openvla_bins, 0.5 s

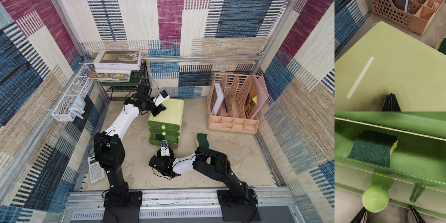R -14 247 939, -4 -41 91, 100 -9 1, 50. L -19 -19 869, 70 11 70, 44 71 -55, 0. Camera 906, -2 -63 -78

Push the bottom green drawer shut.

133 101 148 130 127 128 133 128 127 128 129 128 128 0
